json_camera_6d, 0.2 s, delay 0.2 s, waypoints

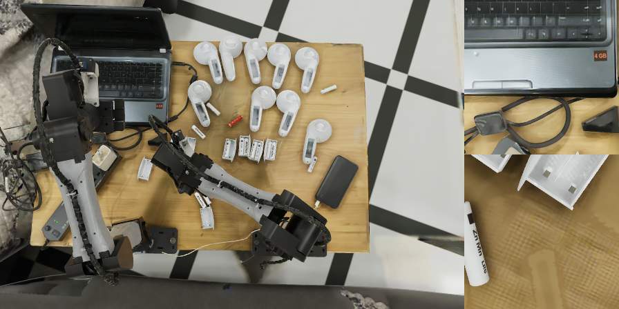R -102 50 1208, -10 2 100, 91 -40 10, 25. L -289 -102 998, -1 -29 96, 100 3 2, 93. Camera 1263, 0 -20 -98
{"right": {"position": [-0.102, 0.050, 1.208], "rotation": [-0.396, -0.918, -0.019, 0.913, -0.396, 0.096], "gripper": 0.025}, "left": {"position": [-0.289, -0.102, 0.998], "rotation": [0.033, -0.956, -0.292, 0.999, 0.030, 0.016], "gripper": 0.093}}

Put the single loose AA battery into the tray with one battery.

{"right": {"position": [-0.138, 0.061, 1.210], "rotation": [-0.541, -0.822, -0.181, 0.818, -0.563, 0.113], "gripper": 0.026}, "left": {"position": [-0.289, -0.102, 0.998], "rotation": [0.033, -0.956, -0.292, 0.999, 0.029, 0.016], "gripper": 0.093}}
